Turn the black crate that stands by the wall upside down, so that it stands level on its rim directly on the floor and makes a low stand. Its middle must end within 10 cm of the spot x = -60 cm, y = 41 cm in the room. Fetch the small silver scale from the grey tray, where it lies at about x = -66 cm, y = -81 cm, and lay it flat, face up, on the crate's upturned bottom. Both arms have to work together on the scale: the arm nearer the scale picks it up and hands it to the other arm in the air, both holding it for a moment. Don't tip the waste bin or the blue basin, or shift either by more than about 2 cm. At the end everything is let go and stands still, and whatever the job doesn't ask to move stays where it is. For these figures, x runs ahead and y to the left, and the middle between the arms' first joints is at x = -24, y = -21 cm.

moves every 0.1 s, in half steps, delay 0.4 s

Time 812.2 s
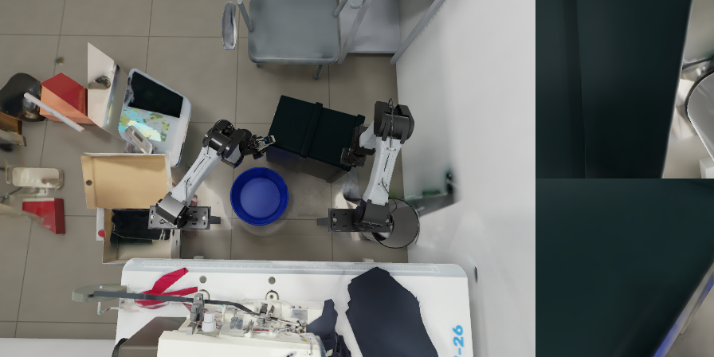C581 R504823346576556532532510406029 L593819322508600496596491472000

R500498504500500498508 L498502496
L498502494
L498502494
R500498502500500498508 L498502494
L498502496
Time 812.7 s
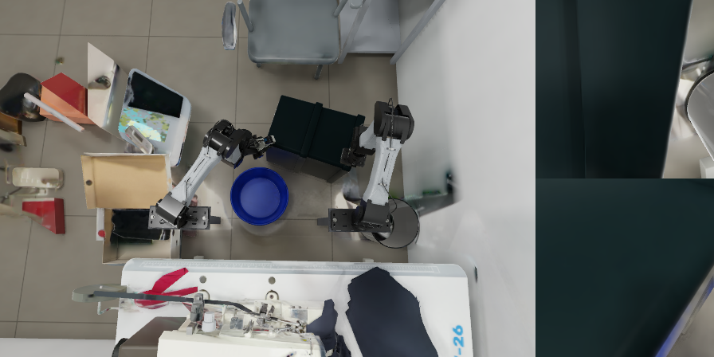C581 R504823346576556533533511406026 L593819322508600496596491472000

L498502496
R500500500500500500508 L498502496
L498502496
L498502496
R500500502500500500508 L498502496
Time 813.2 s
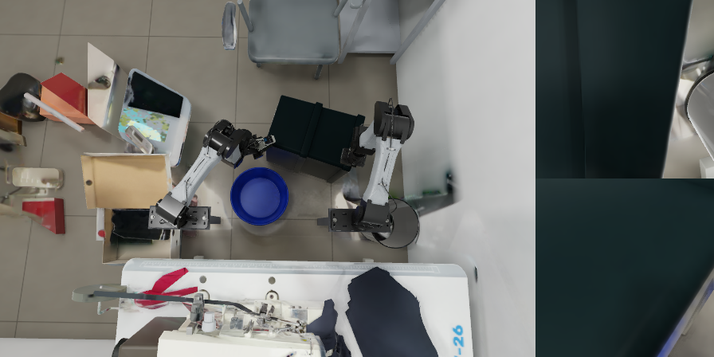C581 R504823346576556533533511406024 L593819322508600496596491472000

L498502494
L498502494
R502500500500502500508 L498502494
L498502494
L498502494
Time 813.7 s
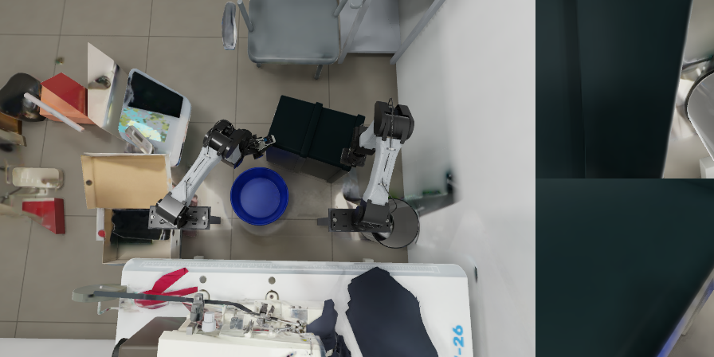C581 R504823346576556533533511406021 L593819322508600496596491472000

R502500500500500500508 L498502496
L498502496
L498502496
R500500500500500500508 L498502494
L498502496
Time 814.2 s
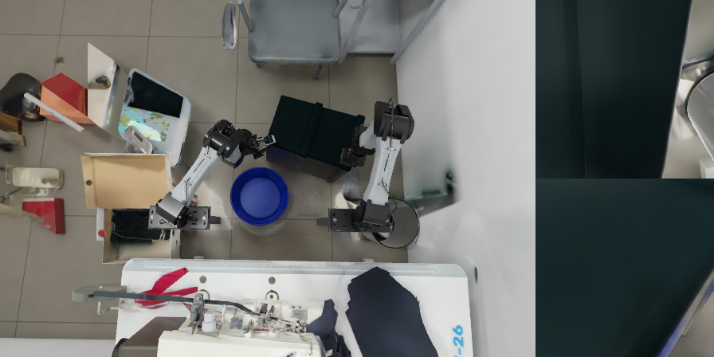C581 R505823346576556533533511406019 L593819322508600496596491472000

L498502496
R500500500500500500508 L498502496
L498502494
L498502494
R500500500500500500508 L498502496
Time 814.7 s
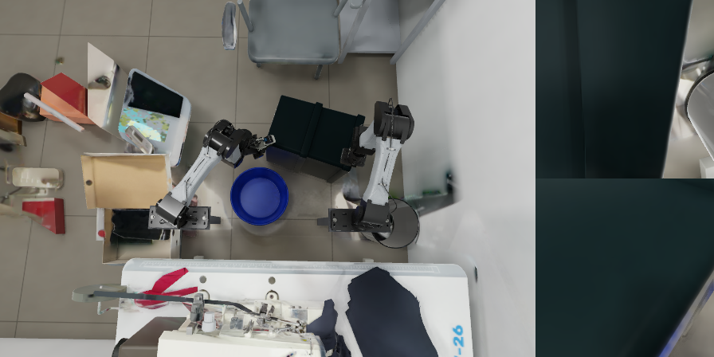C581 R505823346576556533533511406016 L593819322508600496596491472000

L498502496
L498502496
R500500500500500500508 L498502494
L498502494
L498502496
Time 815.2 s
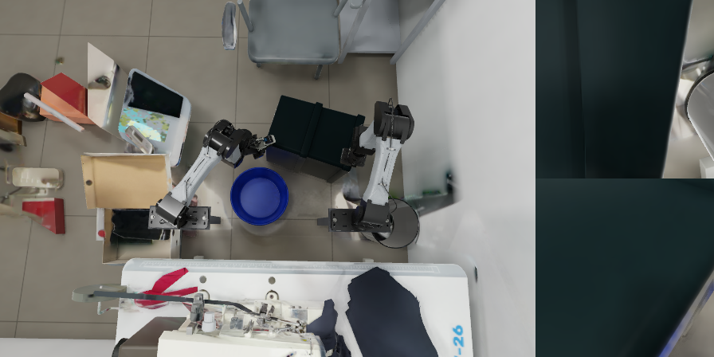C581 R505823346576556533533511406013 L593819322508600496596491472000

R500500500500500500508 L498502496
L498502496
R500500500500500500540 L498496496
R500500500500500500540 L496492496
R492500498500500500536 L492488498
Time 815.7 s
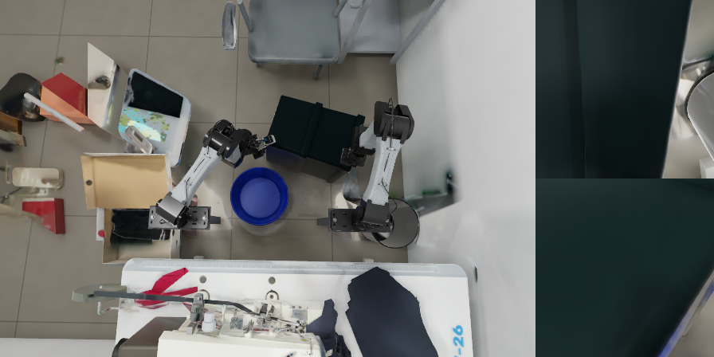C581 R505823346576556533533511406011 L593819322508600496596491472000

R486498494500500500517 L490484498
R488498492500500500508 L490484500
R484498490 L490482514
R480496492 L494480534510500500500
R480496492 L494480538510500500500
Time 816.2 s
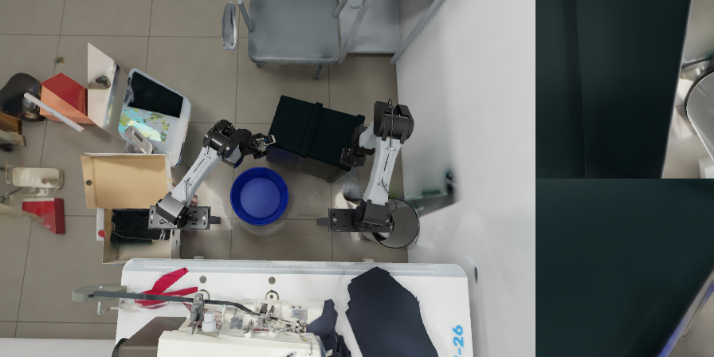C581 R505823346576556533533511406058 L593819322509600496595490472000

R480496494 L498480538510500500500
R484494496 L500480540512500500500
R486494498 L502480542512500500500
R490494500 L502480540512500500500
R492492500 L502480542512500500500
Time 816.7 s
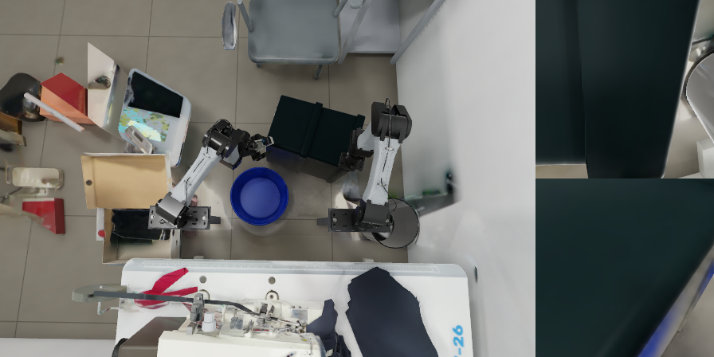C581 R503823344576556533533510406066 L591819316508599490595489472000

R494492500 L502480540512500500500
R494492500 L502482538510500500500
R496492504 L500486530508500500500
R500492506 L500494518
R502492506 L498498508
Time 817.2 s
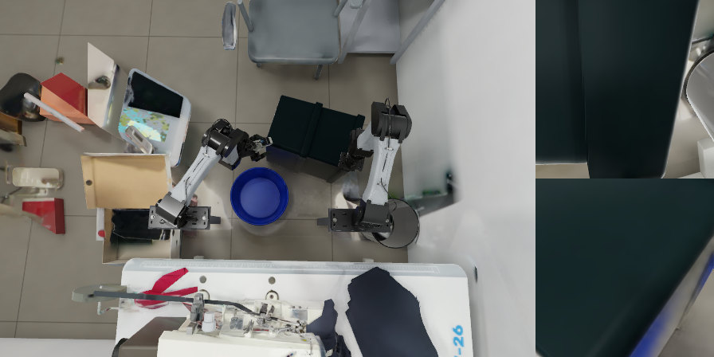C581 R502824344576556532533509406066 L590819316508599490595489472000

R504492506 L500500506
R504492506 L500500506
R504492506 L500500506
R504492506 L500500506
R502494506 L500500504
